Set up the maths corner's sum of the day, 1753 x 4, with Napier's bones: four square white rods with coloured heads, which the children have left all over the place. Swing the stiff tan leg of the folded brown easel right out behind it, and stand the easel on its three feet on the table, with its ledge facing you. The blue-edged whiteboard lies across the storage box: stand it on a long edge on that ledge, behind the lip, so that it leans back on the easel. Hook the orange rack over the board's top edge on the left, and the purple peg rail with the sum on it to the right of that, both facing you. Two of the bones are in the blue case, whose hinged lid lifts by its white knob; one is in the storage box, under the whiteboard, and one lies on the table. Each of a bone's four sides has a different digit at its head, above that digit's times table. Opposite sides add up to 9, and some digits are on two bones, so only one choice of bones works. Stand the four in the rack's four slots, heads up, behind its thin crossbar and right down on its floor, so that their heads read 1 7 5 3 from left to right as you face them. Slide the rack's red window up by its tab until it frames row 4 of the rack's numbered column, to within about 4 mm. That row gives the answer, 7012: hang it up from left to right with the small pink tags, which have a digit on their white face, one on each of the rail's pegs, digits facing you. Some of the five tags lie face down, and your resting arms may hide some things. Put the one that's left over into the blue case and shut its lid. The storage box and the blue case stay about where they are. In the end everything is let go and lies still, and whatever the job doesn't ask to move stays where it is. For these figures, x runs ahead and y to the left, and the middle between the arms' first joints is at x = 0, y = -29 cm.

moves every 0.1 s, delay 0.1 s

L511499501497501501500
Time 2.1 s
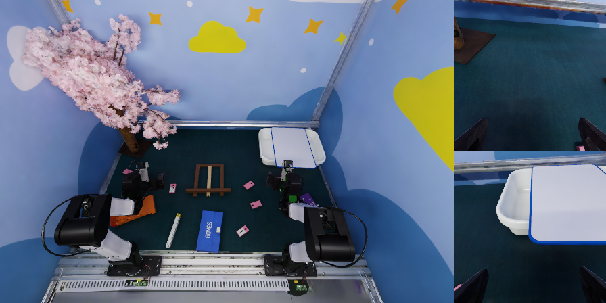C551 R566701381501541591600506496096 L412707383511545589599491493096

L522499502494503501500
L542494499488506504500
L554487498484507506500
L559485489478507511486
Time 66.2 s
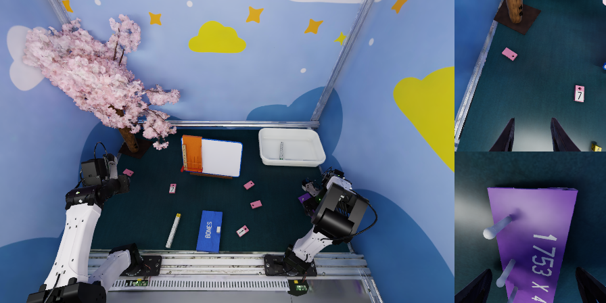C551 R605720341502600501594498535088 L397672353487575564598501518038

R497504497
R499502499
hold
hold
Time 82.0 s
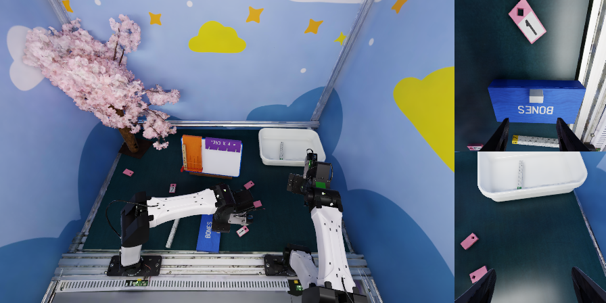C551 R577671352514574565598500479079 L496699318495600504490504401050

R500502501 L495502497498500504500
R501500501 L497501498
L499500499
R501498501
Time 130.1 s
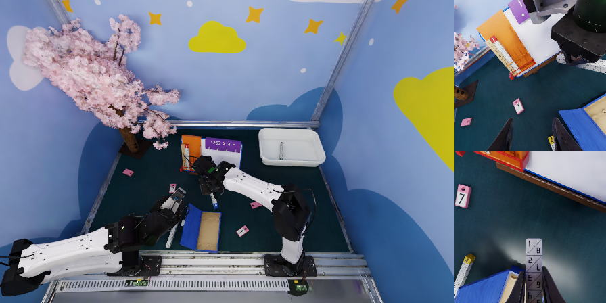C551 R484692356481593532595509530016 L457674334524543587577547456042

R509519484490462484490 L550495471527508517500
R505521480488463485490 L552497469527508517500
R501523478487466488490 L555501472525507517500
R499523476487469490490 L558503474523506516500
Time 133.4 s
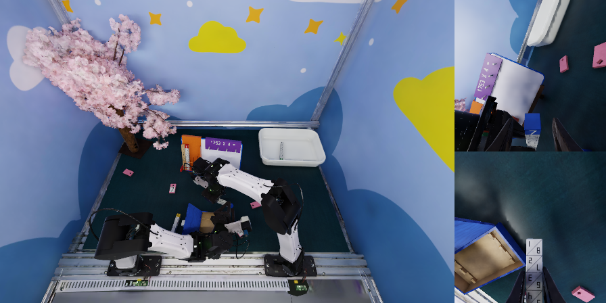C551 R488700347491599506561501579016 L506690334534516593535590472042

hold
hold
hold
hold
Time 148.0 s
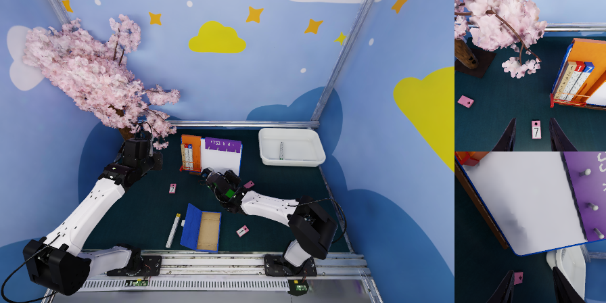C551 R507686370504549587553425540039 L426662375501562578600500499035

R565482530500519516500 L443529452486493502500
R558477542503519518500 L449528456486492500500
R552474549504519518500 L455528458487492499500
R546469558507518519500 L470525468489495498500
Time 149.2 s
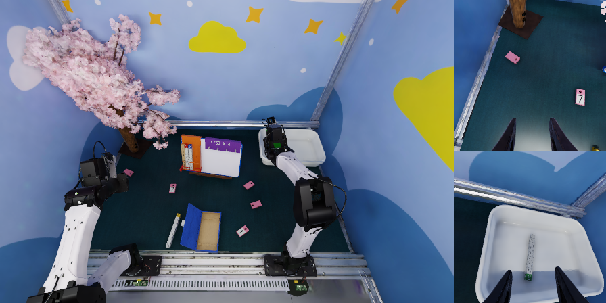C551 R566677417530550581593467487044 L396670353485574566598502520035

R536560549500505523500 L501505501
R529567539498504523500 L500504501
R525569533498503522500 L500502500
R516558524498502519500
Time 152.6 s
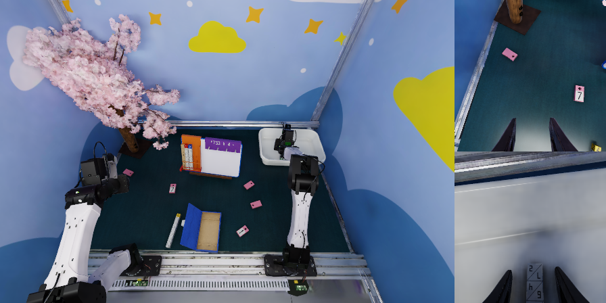C551 R585719445516563576597502478044 L397672353487576564598501518035

R500504498
hold
hold
hold
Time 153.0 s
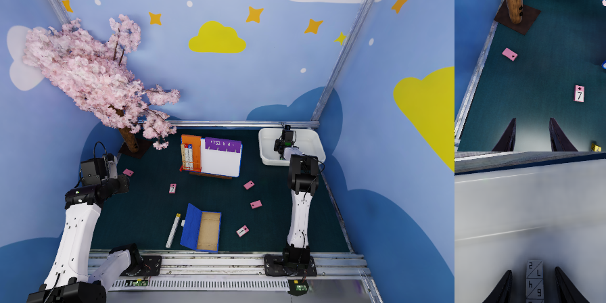C551 R585720445516564575597502478044 L397672353487576564598501518035

R500500500500501500460
R500500500500501500460
R500500500500500500477
R500500500500500500484
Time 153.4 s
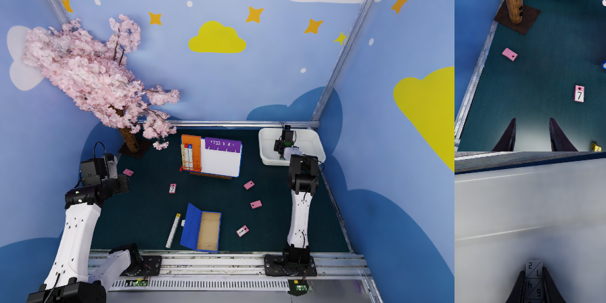C551 R585720445516564575597501478016 L397672353487576564598501518035

R500500500500500500484
R500500500500500500484
R500493500
R500487500
R500476500
R500466500
R500461501
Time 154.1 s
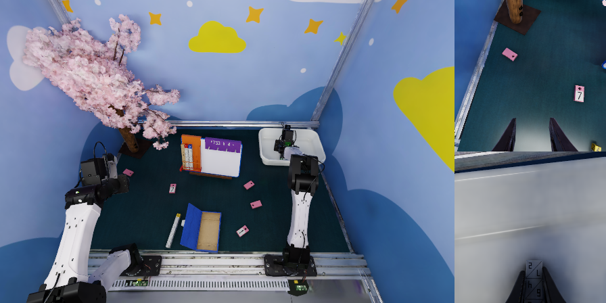C551 R585720444516566574597501478016 L397672353487576564598501518035

R500457502503500500490
R500458502505500499490
R500460503506500499490
R500463503506500499490
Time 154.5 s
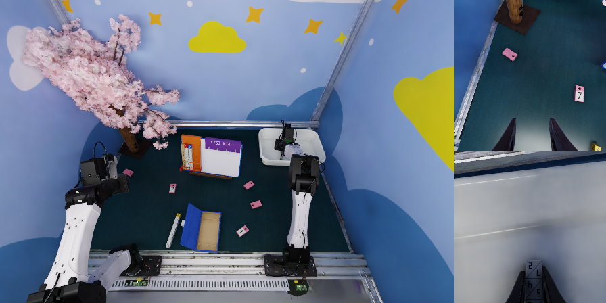C551 R585718444516568572597501478016 L397672353487576564598501518035

R500467503505500499490
R500468503505500499490
R500467504506500499490
R501468505506500499490
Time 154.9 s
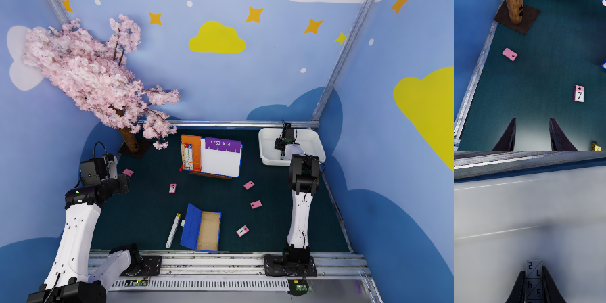C551 R585716444516568572597501478016 L397672353487576564598501518035

R500476504505500500490
R500490502
hold
R500507500
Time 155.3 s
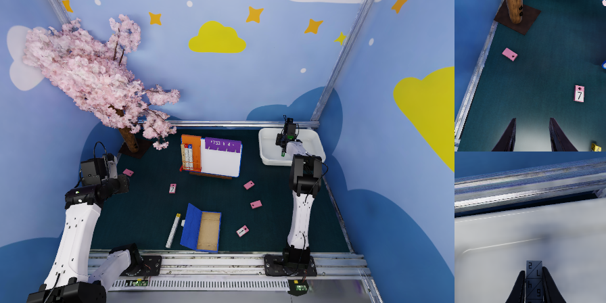C551 R585707445516564576598502478016 L397672353487576564598501518035

R500506500
R500506500
R500506500
R500506500
R500506500
R500506500
R500506499
R500506499
R500496499499502500490 L509500505501502500500
R500485499499503501490 L518499510501503500500
R496469497500508506490 L538499517503507499500
R492453496502513511490 L551498523504508498500
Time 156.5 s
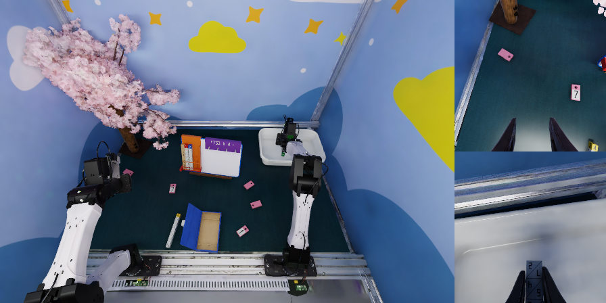C551 R585706445516564575597502477016 L401672354490576565599501514035

R483447488501518517490 L563495524506508497500
R475443479500521522490 L568493523508506497500
R463446468498522526490 L572489520510504496500
R458454459495523528490 L572485518512501494500
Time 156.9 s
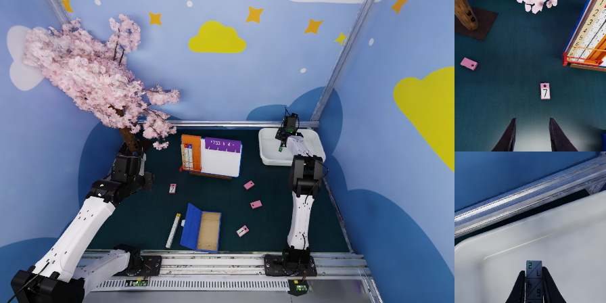C551 R582696443518567572591517462016 L425674359503575566600499496035

R456469449490523529490 L572481515513498492500
R456482442486523529490 L573479513514496491500
R456492434482523528490 L574478510516494489505
R455500427479523528490 L574478509517492488505
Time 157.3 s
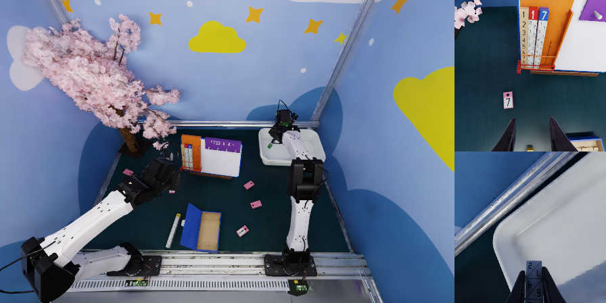C551 R569687432512575565574537443016 L451672360513570571599495487036

R454509420476523527490 L573477508518489486505
R454514416475523526490 L574475508518487484500
R456517414473523523490 L575475507520485481500
R458516413473523522490 L574476506520484479500
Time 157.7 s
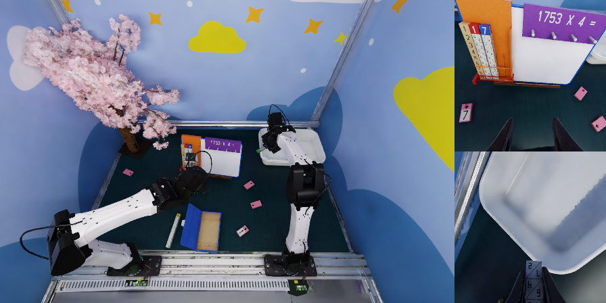C551 R554689412502588547550540423016 L478669359518558579598487487042

R465512420475522518490 L574481507521481476500
R471510426477521515490 L574483508522480473500
R480505442482517510490 L570489511522478471500
R486502453485513507490 L564494512521478469500
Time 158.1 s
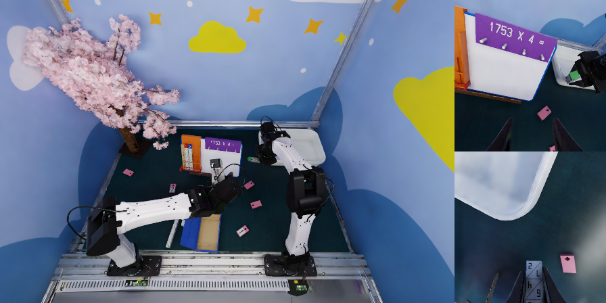C551 R544694392493596528527528408016 L505668358517540590595471495042

R492499467490508504490 L547495513517481472500
R496498475492505502490 L533495512514484476500
R498497480494502500490 L515491508510488483500
R498496482495501500490 L506489504507492489500
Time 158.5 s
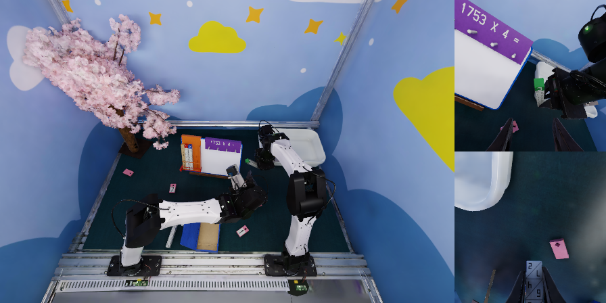C551 R541695387490597522518523404016 L522670362511524596586450502042

R498496482495500499490 L500492501505495494500
R498496483496500499490 L500496500503496497500
R499497485496500499490 L500499499502497498500
R500498489
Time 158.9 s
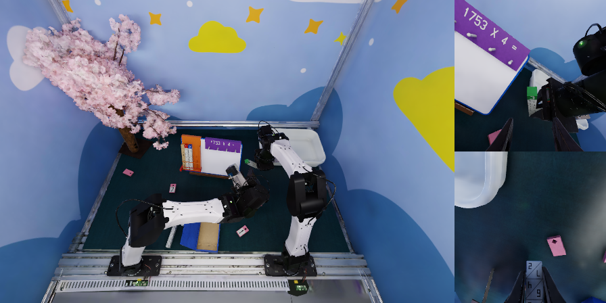C551 R540694385490597520518522404016 L522667363508519598582443504042

R501500494 L501502499
R501501497 L502503499
L502503500
L501501500
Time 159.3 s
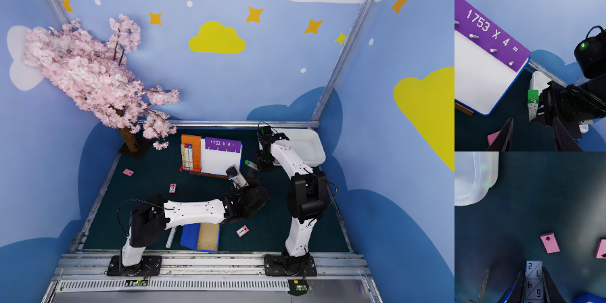C551 R541694383490598518517519403016 L523668363507518598582443505042

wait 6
L501502510
L502503520
L503505527
L502508532
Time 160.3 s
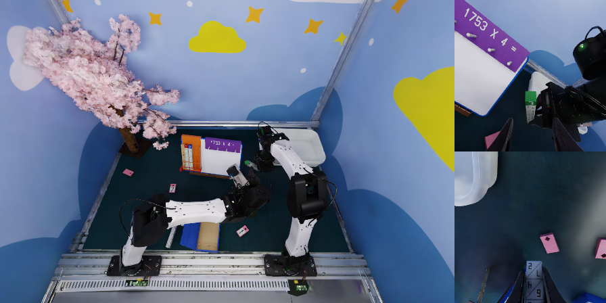C551 R541694383490598518517519403016 L523668365506517598581442505042

L502507527
L504505520499503501500
L505502511500503501500
L505501506500503501500
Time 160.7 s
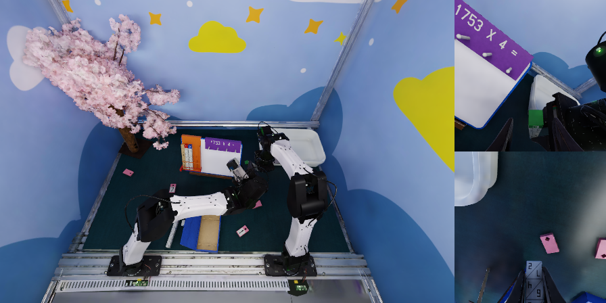C551 R541694383490598518517519403016 L523669372505518598581442506042

L504502504
L503502504
L502502504
L502502503
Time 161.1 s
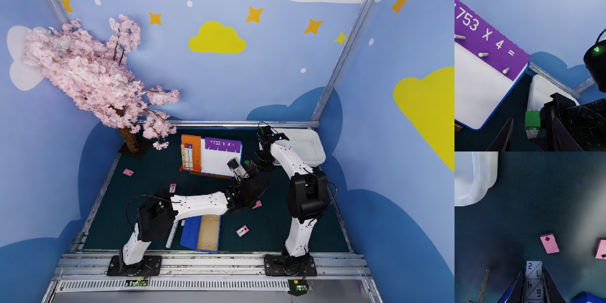C551 R541694383490598518517519403016 L524669373506517598581442505042

L501502503
L500502502
L500501502
hold
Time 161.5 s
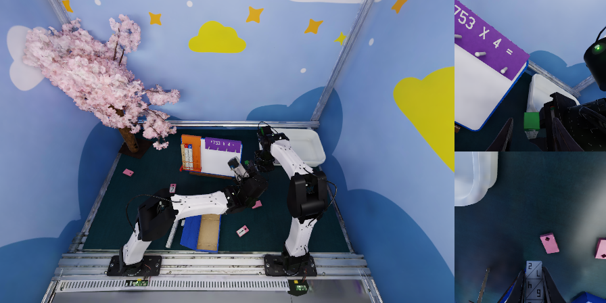C551 R541694383490598518517519403016 L524670374507518598582443504042

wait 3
L500502501
L500504503
L500504503
L500502502
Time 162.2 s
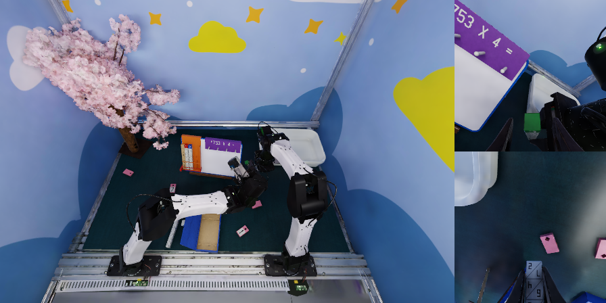C551 R541694383490598518517519403016 L524670374507518598582443504042

hold
hold
hold
L501499500500500500460
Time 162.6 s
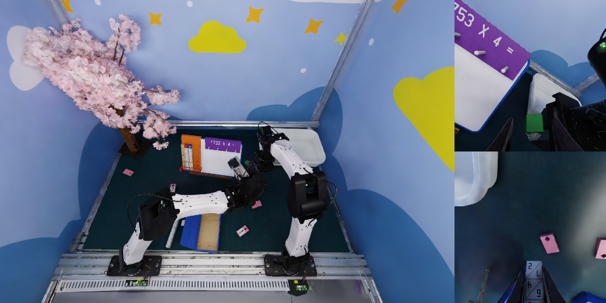C551 R541694383490598518517519403016 L524671375507518598582443505042

L500499500500500500460
L500499500500500500480
L500500500500500500485
L500500500500500500485
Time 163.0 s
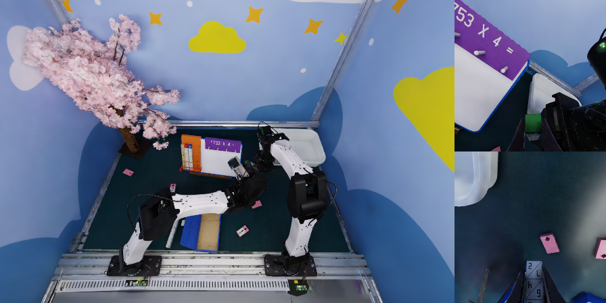C551 R541694383491598518517519403016 L524671375507518598582443504016

L500500500500500500485
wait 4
R500500501500500500514
R500500500500500500513
R500500500500500500511
hold
hold
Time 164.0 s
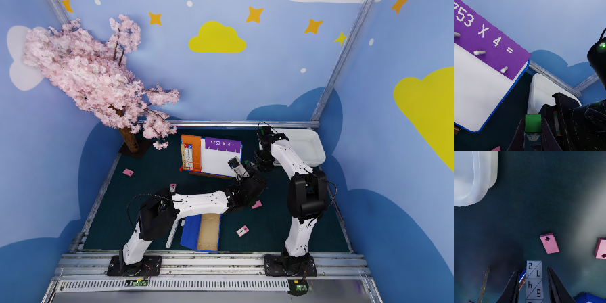C551 R541694383491598518517519403028 L524671375507518598582443504016

hold
R501491499
R502481497
R503473497
R503467497
R503475497 L498500499498502503490
R503485496 L496500499497504506490
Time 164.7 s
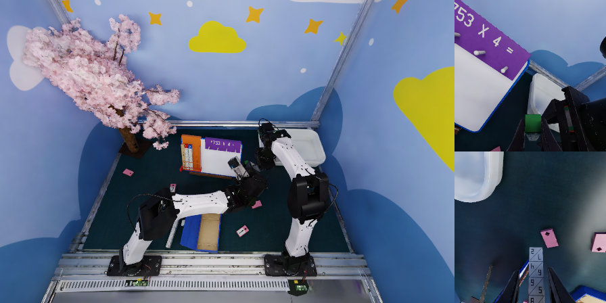C551 R541688382490598518517520404028 L524671375507518598582443504016

R502494497 L490500497494507512490
R502496499 L484497494491510516490
R501496502 L472493490487513521490
R500496503 L464488486485515524490
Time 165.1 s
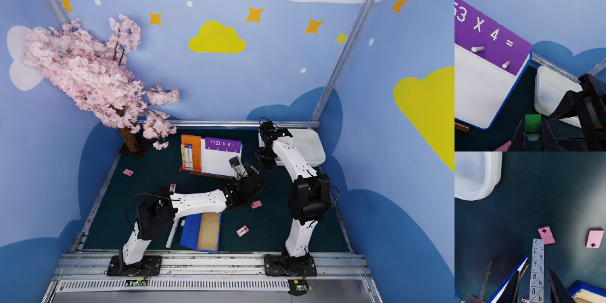C551 R541686381491598517517519403028 L523674374511526596589454502016

R499498502 L453485484484516525490
L447488483482516526490
L436488487481514526490
L429485490481512526490
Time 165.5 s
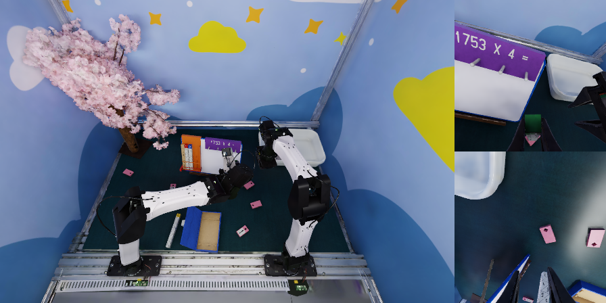C551 R541685381490598518518520404028 L510667373517542589596473495016

R493502498501497498500 L425481499483508523490
R485504495501493495500 L426475506485506519490
R471505487503488489500 L433471518489505514490
R459507479504483485500 L438471526491505511490
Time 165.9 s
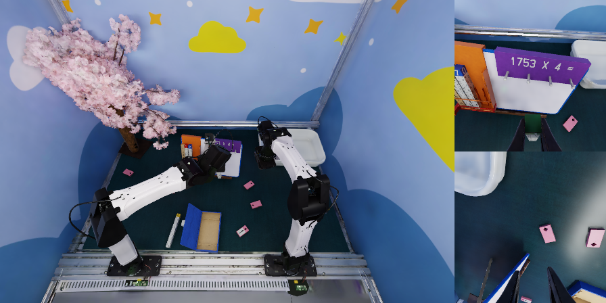C551 R538685380492598518522520404028 L488660378510558581599492493016

R453509474508480480500 L448478534493506509490
R453507474511480478500 L458485539494507507490
R456506480516481477505 L474500537494509506490
R457504486519482478505 L485514533493510505490
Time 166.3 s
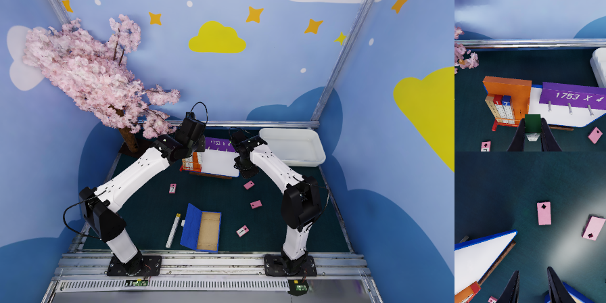C551 R519688371504597523549518415029 L469651393506562578600498494016

R458504492522483479505 L496518522494510504490
R457503497524483480500 L503512516496509502490
R454506503525483481500 L505503508499507500490
R452511506525483480500 L505497503501504499490
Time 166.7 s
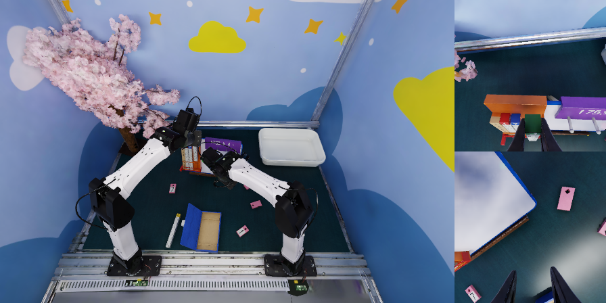C551 R502687364512589544572523434034 L466657402509568573599502486016

R449514510525483479505 L503495499
R445510512526482480505 L502494499
R441505515526481480500 L502494500
R440502516526481480500 L501494500
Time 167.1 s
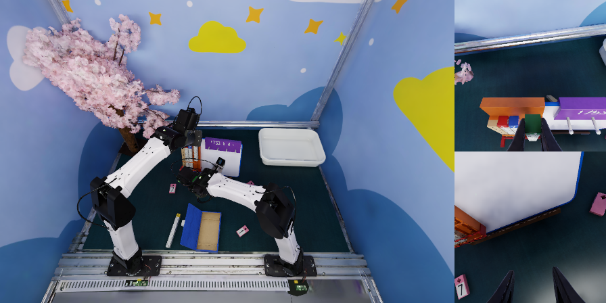C551 R484692363515575565588519457039 L467657402510568573599502484016

R447502514524483480500 L501494500
R455504511521485480500 L501495500
R468503507517490484500 L500495499
R476501505514493487500 L500496498
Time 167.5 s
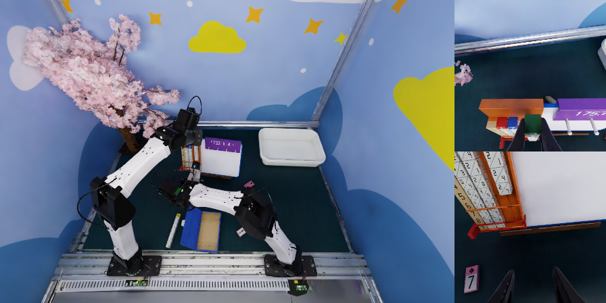C551 R467693365512558580597509479039 L467657402511567573599502484016

R487500505510497492500 L499497498
R494501504507499495500 L499497498
R498503504505501497500 L499498498
R498505503504501498500 L499498498
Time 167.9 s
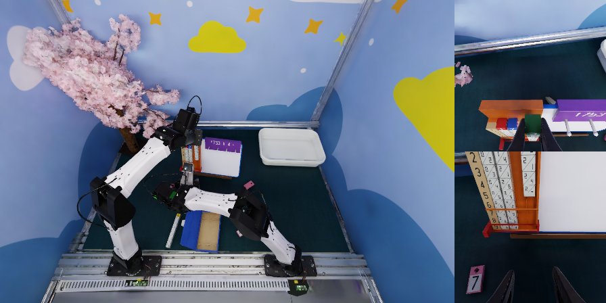C551 R463692366512551585599503485039 L467657403511567573599501484016

R498506503503501498500 L499499498
R498506503503501498500
R498506502
R499504501
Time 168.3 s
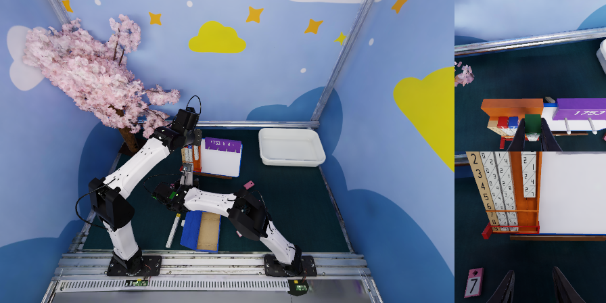C551 R463693367513550586599502484039 L467656402511567574599501484016

hold
hold
hold
hold
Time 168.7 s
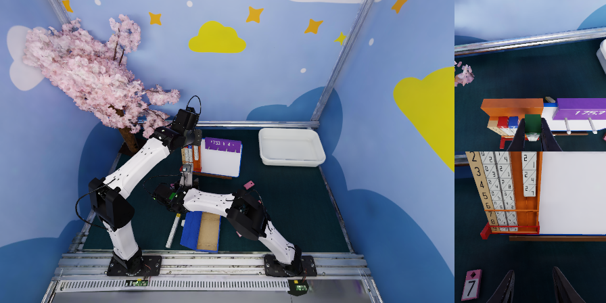C551 R462694367514548586599501484039 L467656402511567574599501484016

hold
L503504502
L505508503
L504508503
L502507503
L502505503
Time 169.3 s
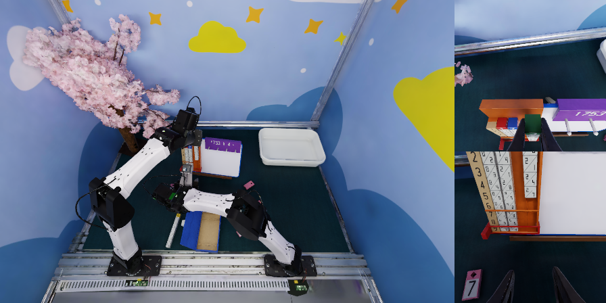C551 R462694367514548587599501484039 L467657402511566574599501484016

L502504503
L502505502
L502505502
L502505502
L502505502
L501505502
L501505502
L500504502
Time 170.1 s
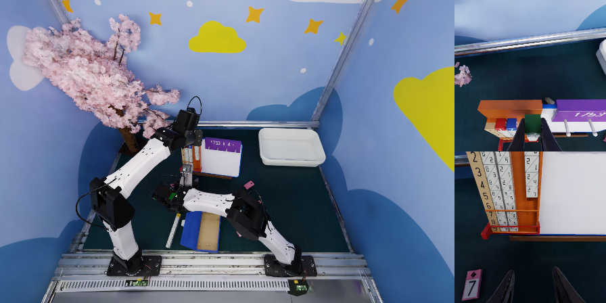C551 R462694367514548587599501484039 L468657403512566574599501484016

L500502501
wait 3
L500501502
L501502503501500501490
L501504505
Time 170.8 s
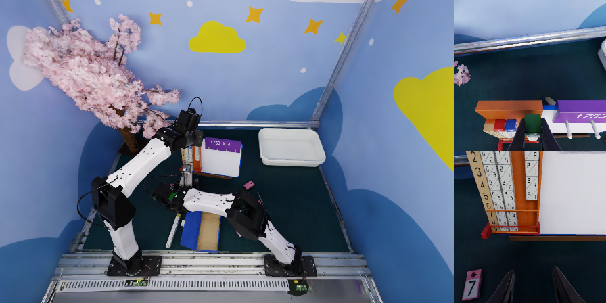C551 R462694367514548587599501484039 L468658403511567574599501484016

L501506505
L501506504
L500505502
L499503501
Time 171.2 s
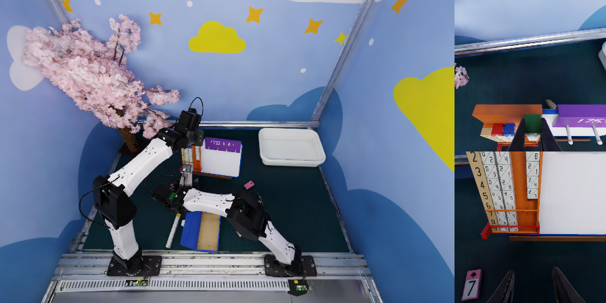C551 R462694367514548587599501484039 L468659404511566574599501485016

L499503501
L499503501
L499503501
L500503500
L500503501
L500503501
L500502501
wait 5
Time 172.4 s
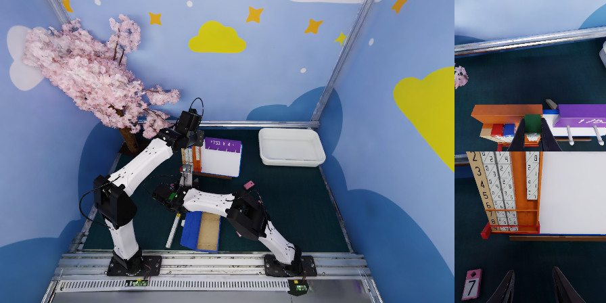C551 R462694367514548586599501484039 L468660404510566574599502484016

L500506499
L500511497499499500490
L500514496
L499510496500499500490
L499508495500499499490
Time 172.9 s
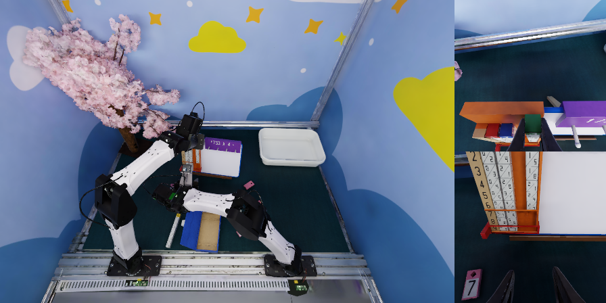C551 R462694367514548586599501484039 L468666404510568572599503484016

L498506494500499499490
L499507492
L500508491499500498490
L501503492
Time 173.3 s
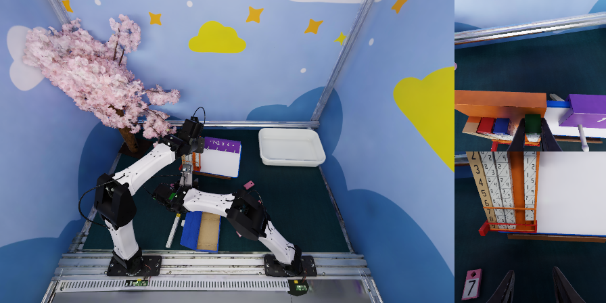C551 R462694367514548586599501484039 L467671403508569572599504485016

L501497493
L501496493
L501497494
L501497494
L501497494
L501497494
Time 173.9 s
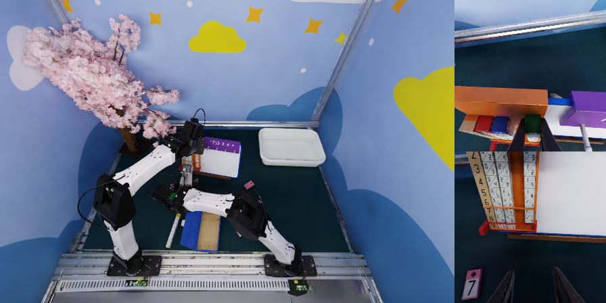C551 R462694367514548586599501484039 L468672403508569572599504485016

L501497494
L500497495
L499497495
L500497495
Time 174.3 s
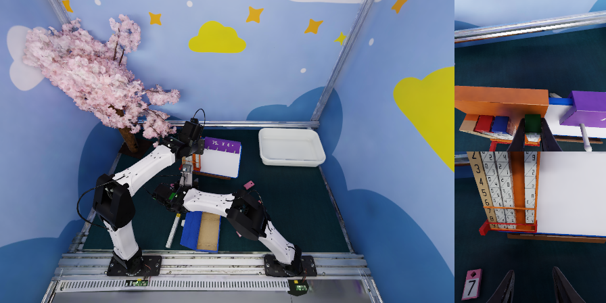C551 R462694367514548586599501484039 L468671403508569572599504485016

L500497496
L500498497
L500499498
hold
